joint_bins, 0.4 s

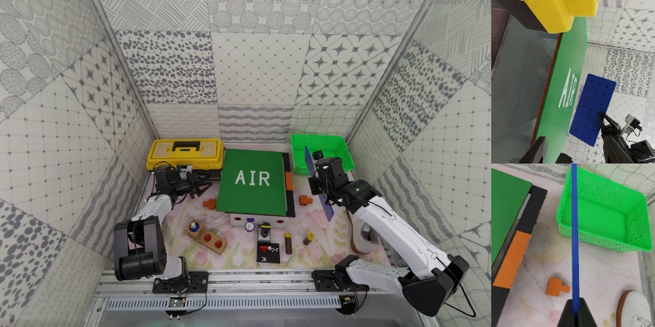R joints 30 66 67 -48 27 4, 309 -220 260, 75 -10 -66, 11 -95 28, 5. L joints 11 82 43 2 67 -61, 346 214 190, 48 -85 -22, 20 -14 97, 50. Camera -132 80 886, 63 -2 -77, -1 -100 2

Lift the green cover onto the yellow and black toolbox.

106 143 143 122 111 139 0 113 157 95 237 121 94 142
